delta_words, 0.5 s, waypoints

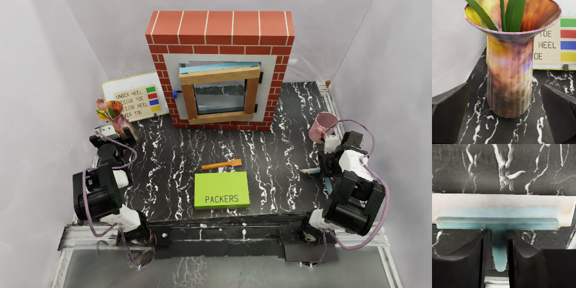R 410 916 406, -1 94 35, 99 -2 10, 21. L -442 814 560, -31 0 95, 95 0 31, 89. Camera 964, -3 85 52, 100 4 0

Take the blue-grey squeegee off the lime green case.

R left 2 down 20 away 6 tipaway 1 ccw 1 tipleft 1 close 21 L tipaway 0 open 1
